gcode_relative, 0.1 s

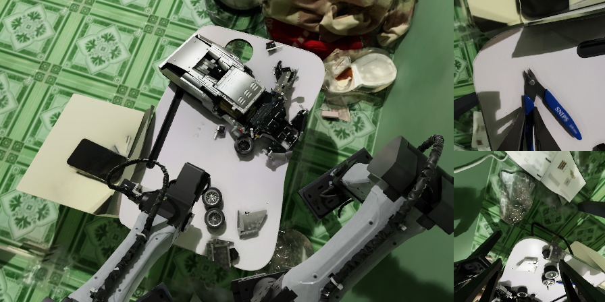R -74 2 97, 0 -1 -100, 36 93 -1, 84. L 187 104 15, 29 18 -94, 47 -88 -2, 13. Camera 59 5 799, 20 -13 -97, -54 -84 0

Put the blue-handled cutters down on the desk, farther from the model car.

T1 G91 G1 X3.6 Y-1.1 Z0.1 A0.1 B-0.9 C-3.3 S83.6
T2 G91 G1 X0.0 Y0.0 Z0.0 A-0.1 B-0.1 C-0.1 S26.2
